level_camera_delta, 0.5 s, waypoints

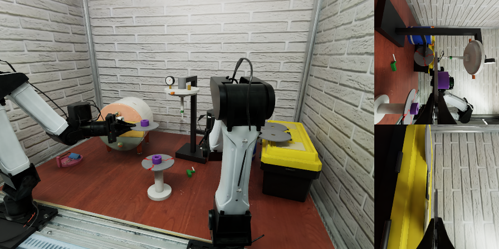R 245 260 653, 94 0 34, 0 -100 2, 4. L -212 260 735, 98 1 20, 0 -100 1, 4. Camera 462, 0 32 95, 100 0 0

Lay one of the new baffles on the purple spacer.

R386471466500449500496 L500500500500500500496
